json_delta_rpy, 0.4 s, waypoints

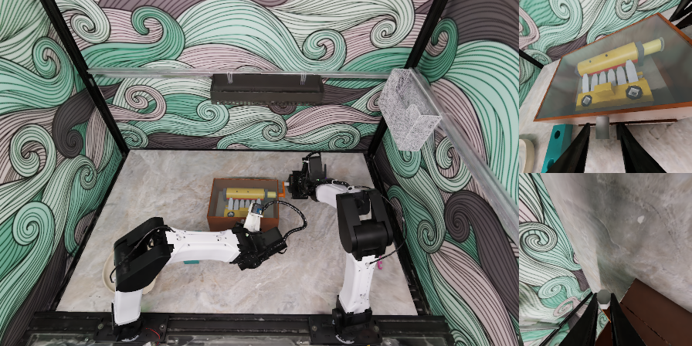R 481 -171 86, 61 38 -70, -76 2 -65, 15. L 282 -4 112, 83 19 -52, -3 -92 -38, 41. Camera -172 -52 900, 66 0 -75, 0 -100 1

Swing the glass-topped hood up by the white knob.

{"right": {"position": {"x": -9.2, "y": 0.1, "z": -23.4}, "rotation": {"roll": 0.9, "pitch": 0.7, "yaw": 0.3}, "grip": 0.00}, "left": {"position": {"x": -0.1, "y": 0.1, "z": 0.0}, "rotation": {"roll": -0.1, "pitch": 0.0, "yaw": 0.0}, "grip": 0.42}}
